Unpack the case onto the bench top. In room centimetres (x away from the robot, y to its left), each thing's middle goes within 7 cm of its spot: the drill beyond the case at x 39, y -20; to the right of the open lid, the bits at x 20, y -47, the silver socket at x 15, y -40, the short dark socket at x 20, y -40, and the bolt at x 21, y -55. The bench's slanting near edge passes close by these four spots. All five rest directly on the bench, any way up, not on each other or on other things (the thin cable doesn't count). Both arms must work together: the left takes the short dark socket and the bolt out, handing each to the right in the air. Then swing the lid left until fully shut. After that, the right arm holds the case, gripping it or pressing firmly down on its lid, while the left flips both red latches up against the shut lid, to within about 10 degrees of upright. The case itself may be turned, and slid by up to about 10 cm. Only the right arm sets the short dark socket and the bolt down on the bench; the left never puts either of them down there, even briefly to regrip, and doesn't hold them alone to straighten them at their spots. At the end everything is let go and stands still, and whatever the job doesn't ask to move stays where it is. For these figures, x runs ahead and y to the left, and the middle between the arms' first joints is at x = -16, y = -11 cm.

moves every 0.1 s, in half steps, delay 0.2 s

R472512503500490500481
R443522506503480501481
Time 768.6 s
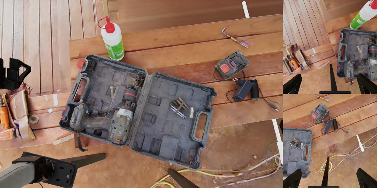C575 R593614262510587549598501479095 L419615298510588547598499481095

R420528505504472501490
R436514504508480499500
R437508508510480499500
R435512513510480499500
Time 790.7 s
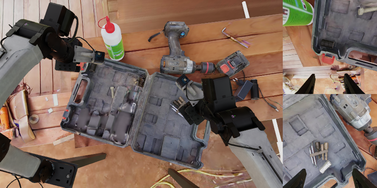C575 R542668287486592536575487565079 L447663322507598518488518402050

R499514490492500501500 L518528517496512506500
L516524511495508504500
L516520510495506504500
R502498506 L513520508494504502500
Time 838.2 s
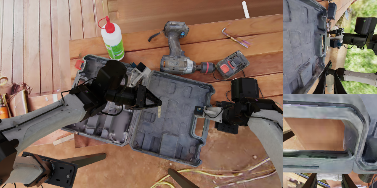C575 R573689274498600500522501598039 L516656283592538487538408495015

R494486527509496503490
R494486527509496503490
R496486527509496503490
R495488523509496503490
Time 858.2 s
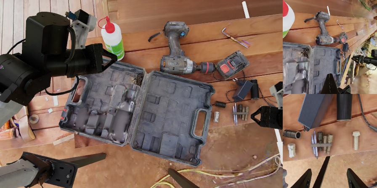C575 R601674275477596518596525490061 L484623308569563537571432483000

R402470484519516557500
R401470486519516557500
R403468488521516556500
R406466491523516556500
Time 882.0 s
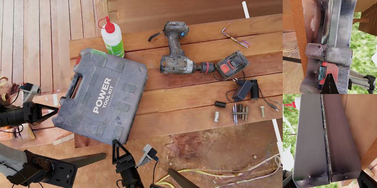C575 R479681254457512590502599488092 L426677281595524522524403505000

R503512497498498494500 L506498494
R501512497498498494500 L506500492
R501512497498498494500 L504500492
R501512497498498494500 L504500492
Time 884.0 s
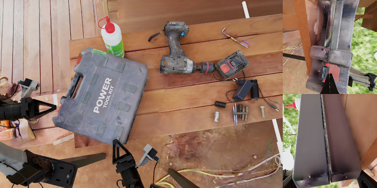C575 R479681254458512590502599488092 L421678286594529516528404504000

R501512497498498494500 L504510581501488502500
R501512497498498494500 L497512594505484503500
R501512497498498494500 L497514604507480502500
R501512497498498494500 L500514620509482501500
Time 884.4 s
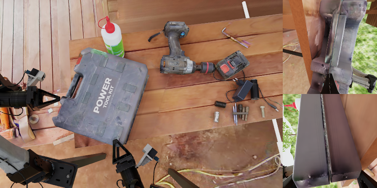C575 R479681254458512590502599488092 L426678294594532510531405508000

R501512497498498494500 L498510602511482501500
R501512497498498494500 L497508604510482499500
R501512497498498494500 L498508608510482499500
R501512497498498494500 L500508622513482500500
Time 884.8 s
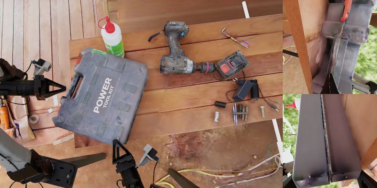C575 R479681254458512590502599488092 L429681304593535509534406510000

R501512497498498494500 L500504608514484498500
R501512497498498494500 L497502598513484496500
R501512497498498494500 L490500592513486496500
R501512497498498494500 L489498588513486496500
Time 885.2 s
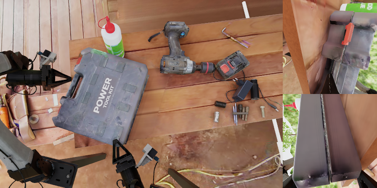C575 R479681254458512590502599488092 L433683315592538510537408511000

R501512497498498494500 L491494581515488495500
R501512497498498494500 L492494570515488495500
R501512497498498494500 L488494567517490494500
R501512497498498494500 L487492563517490494500
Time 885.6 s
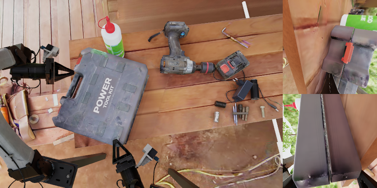C575 R479681254458512590502599488092 L434684321591539512538408513000

R501512497498498494500 L487492563519490494500
R501512497498498494500 L487490561519492494500
R501512497498498494500 L487490561519492494500
R501512497498498494500 L485490556519492494500
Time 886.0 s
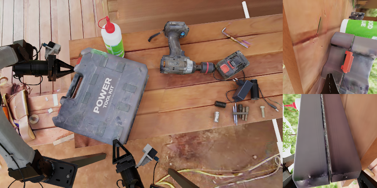C575 R479681254458512590502599488092 L435684324591540512538409514000

R501512497498498494500 L484490547516492492500
R501512497498498494500 L483488544516492492500
R501512497498498494500 L482488542518492492500
R501512497498498494500 L482488542519492494500
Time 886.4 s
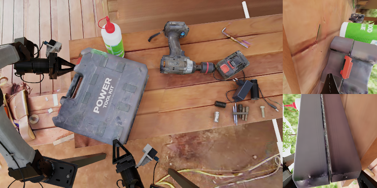C575 R479681254458512590502599488092 L436685326591540512539409515000

R501512497498498494500 L482488542519492494500
R501512497498498494500 L485488537517494494500
R501512497498498494500 L488492527513496496500
R501512497498498494500 L490496514508496497500
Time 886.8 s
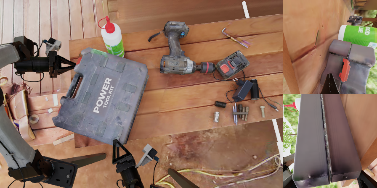C575 R479681254458512590502599488092 L435684329591538515537408511000

R501512497498498494500 L491498505
R501512497498498494500
R501512497498498494500
R501512497498498494500 L501502496
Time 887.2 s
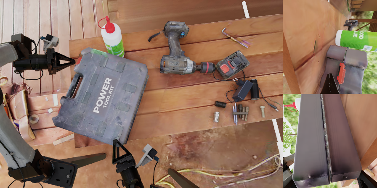C575 R479681254458512590502599488092 L434683332591536519536407508000

R501512497498498494500 L503502495
R501512497498498494500 L503502495
R501512497498498494500 L501502496
R501512497498498494500 L501502496
R501512497498498494500
R501512497498498494500
R501512497498498494500
R501512497498498494500
R501512497498498494500
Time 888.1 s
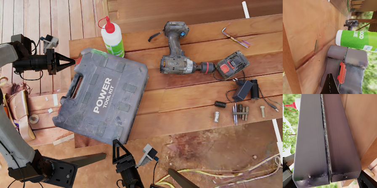C575 R479681254458512590502599488092 L434683331591536518535407508000

R501512497498498494500 L519492494
R501512497498498494500 L534486489
R501512497498498494500 L532482494
R501512497498498494500 L521464508508502499500
R501512497498498494500 L508452518512500498500
R501512496498498494500 L505450515511500496500
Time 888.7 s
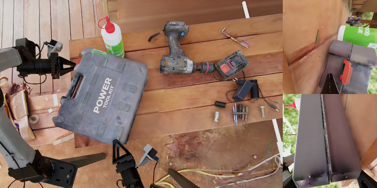C575 R479681254458512590502599488092 L438684328592536516535407513000

R501512497498498494500 L504444513511500494500
R501512497498498494500 L510446511512500492500
R501512497498498494500 L513452508510500491500
R501512497498498494500 L513460508510500492500
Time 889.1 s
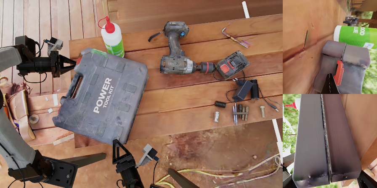C575 R479681254458512590502599488092 L439681328592535517534406511000

R501512497498498494500 L516466505509500495500
R501512497498498494500 L520470504509500497500
R501512496498498494500 L522470503509502497500
R501512496498498494500 L517472507509502497500
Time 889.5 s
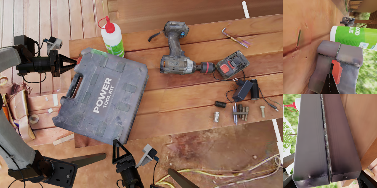C575 R479681254458512590502599488092 L439680328593533518532406512000

R501512497498498494500 L513472508509502497500
R501512497498498494500 L509474508509500497500
R501512497498498494500 L508474506509500497500
R501512497498498494500 L508474506508502497500
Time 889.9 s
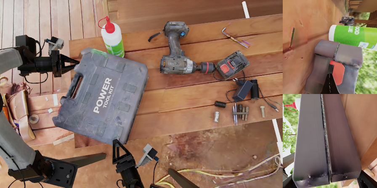C575 R479681254458512590502599488092 L441679328593533518531406511000

R501512497498498494500 L507474508508502497500
R501512497498498494500 L506476506508502497500
R501512497498498494500 L506478506508502497500
R501512497498498494500 L506484506506502498500
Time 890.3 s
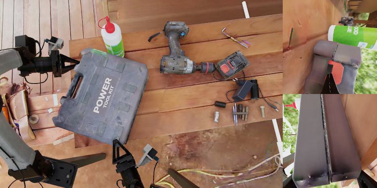C575 R479681254458512590502599488092 L441678328593532519531405510000

R501512496498498494500 L506492504
R501512497498498494500 L503498503
R501512497498498494500
R501512496498498494500
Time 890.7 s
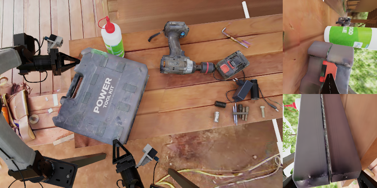C575 R479681254458512590502599488092 L441676329593531519530405508000

R501512497498498494500
R501512497498498494500 L501504497
R501512497498498494500 L501504497
R501512496498498494500 L501504497
R501512496498498494500 L501504497
R501512497498498494500 L501504497
R501512497498498494500 L501504497
R501504496499498496514 L479496501498500507500
R501498496 L463490502496500512500
R501494497497498499500 L451490504495500516500
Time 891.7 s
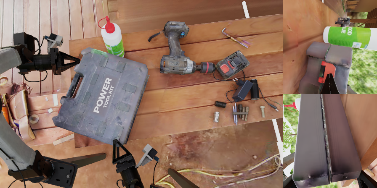C575 R479681254458512590502599488092 L441675329593531519530405507000

R499490498 L455504498494498515500
R499490498 L449518494490498516500
R497490499 L453526490489498516500
R499490498 L453524497491498518500
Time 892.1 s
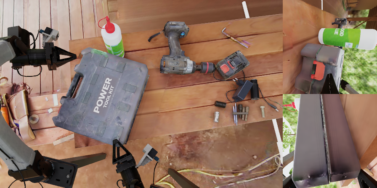C575 R479681254458513590503599487094 L438670330593533518533406505000

R499490498 L454526494491498518500
R499490498 L454528494491496518500
R497490499 L456528495490496516500
R497490499 L457528497490496516500
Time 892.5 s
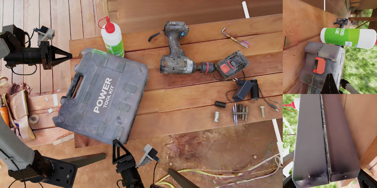C575 R479681254458513590503599487094 L435668331591537517536407506000

R497490499 L458526499492498515500
R499490498 L461530498494498513500
R499492498 L467532496494498513500
R499490498 L470534493491498511500
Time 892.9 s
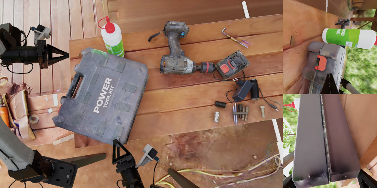C575 R479681254458513590503599487094 L433667331590539517539408506000

R497490499 L473534494493498511500
R497490499 L473532496492496509500
R497490499 L473532496492496509500
R499490498 L476528497494496508500
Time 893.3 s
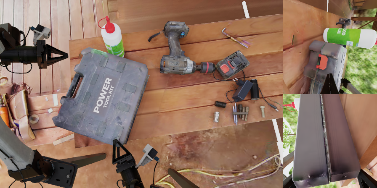C575 R479681254458513590503599487094 L432668331590540517540409507000

R499492498 L485518499496498506500
R499492498 L496510499
R497490499 L500504500
R499490498
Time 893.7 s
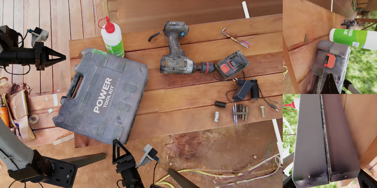C575 R479681254458513590503599487094 L429672330588544517543410510000

R499490498
R499490498
R497490499
R504490486500496500500
R510490472499492498500
R515490457498488494500
R519490449500486494500
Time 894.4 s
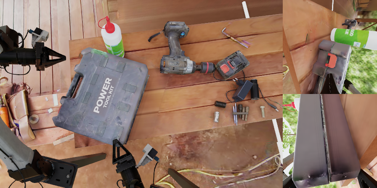C575 R479681253457513589504599487095 L429672330588544517543410510000

R514490447500484494500
R506490449501486496500
R504488454501486497500
R501488458501488497500
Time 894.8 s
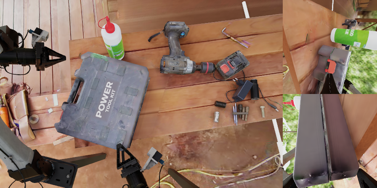C575 R483681249454516588508599486095 L429672330588544517543410510000

R499488460499488498500
R499488460499486498500
R499488460499486498500
R498488463500486500500
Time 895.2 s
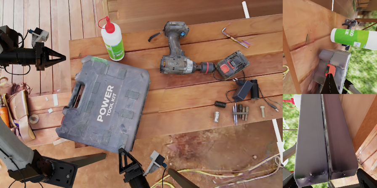C575 R485681246453518586511598486095 L429672330588544517543410510000

R493488466500488500500
R491490472501490502500
R487490475501490502500
R488490477501490502500
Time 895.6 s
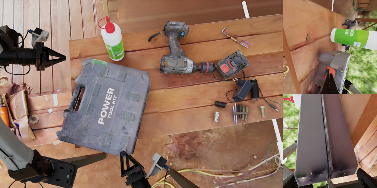C575 R486681244452518586512598486095 L429672330588544517543410510000

R488488477501490502500
R488488477501490502500
R488488477501490502500
R488490477501490502500
R488490477501490502500
R488488477501490502500
R488488477501490502500
R488490477501490502500
R489490478501490502500
R489490485501492502500
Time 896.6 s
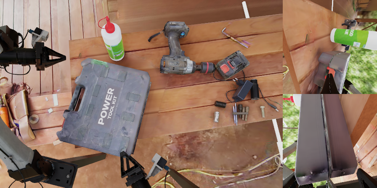C575 R486681243451519585512598486095 L429672330588544517543410510000

R488490489501492504500
R488490489501492504500
R489490491501494504500
R489490491501494504500
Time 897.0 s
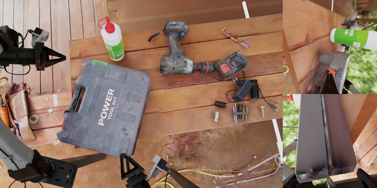C575 R486681242450519585513598486095 L429672330588544517543410510000

R489490493501494504500
R490490495
R491490497
R494490500
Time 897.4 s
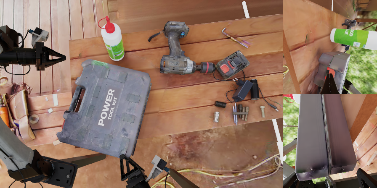C575 R486681241449519584513598486095 L429672330588544517543410510000

R496492499
R496492501
R496494501
R496494501
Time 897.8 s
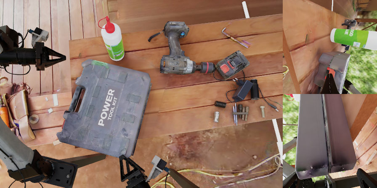C575 R486681241448519583514598486095 L429672330588544517543410510000

R496494501
R496496501
R496496501
R496496501
R496496501
R496496501
R496496501
R496496501
R498496501
R501496502
R503496503
R503496503
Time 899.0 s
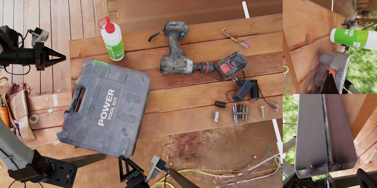C575 R485681240447519583514598486095 L429672330588544517543410510000

R504488501
R507482496501500504500
R513478487501498504500
R520474485502498506500
R526472489503502508500
R523470494503504508500
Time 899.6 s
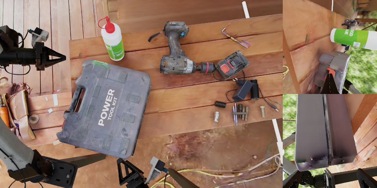C575 R485681237443521579517598487095 L429672330588544517543410510000

R522470497503506509500
R521470499501506510500
R522474501503506509500
R522474501501506510500
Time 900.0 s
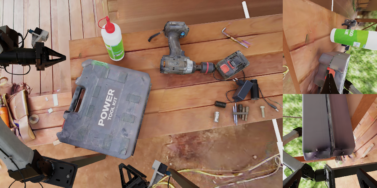C575 R486679234440521577518598487095 L429672330588544517543410510000

R520474504501508510500
R515472508502510512500
R515476512501510510500
R515482514503512508500
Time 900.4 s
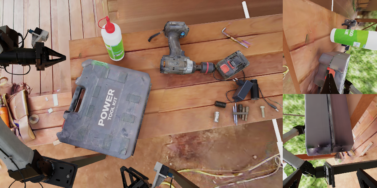C575 R487678232438521575518598488095 L429672330588544517543410510000

R515482514503512508500
R515482514501512510500
R515482514501512508500
R513486513501510508500
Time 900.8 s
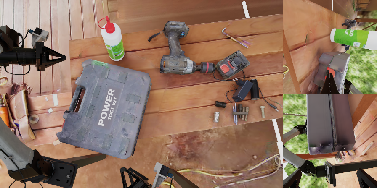C575 R488678232438521576518598488095 L429672330588544517543410510000

R508488510501508508500
R504496507501504504500
R503500503
R501506502
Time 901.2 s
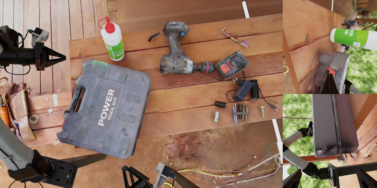C575 R489675233440518578513598488095 L429672330588544517543410510000

R500508500
R500508500
R500506500
hold
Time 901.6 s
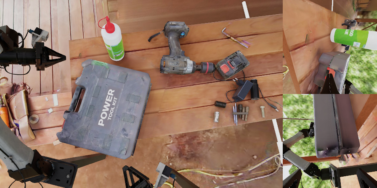C575 R489675233440517578513598488095 L429672330588544517543410510000

hold
hold
hold
hold
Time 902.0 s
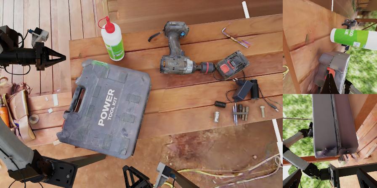C575 R489676233440518578513598488095 L429672330588544517543410510000

L500500500500500500540
L500500500500500500540
L500500500500500500540
L500500500500500500540
L500500500500500500540
L500500500500500500529
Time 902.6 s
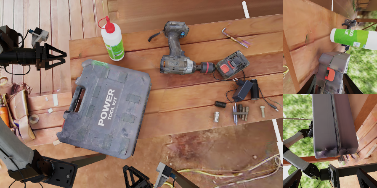C575 R489676233440518578513598488095 L429672330588544517543410510066

L500500500500500500512
L500500500500500500505
hold
hold
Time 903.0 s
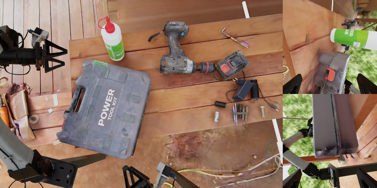C575 R489676233440518578514598488095 L429672330588544517543410510094

hold
hold
hold
hold
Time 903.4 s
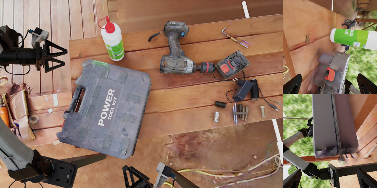C575 R489676233440518578514598488095 L429672330588544517543410510094

hold
hold
hold
hold
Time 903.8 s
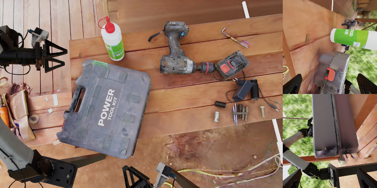C575 R489676233440518578514598488095 L429672330588544517543410510094

hold
hold
hold
hold
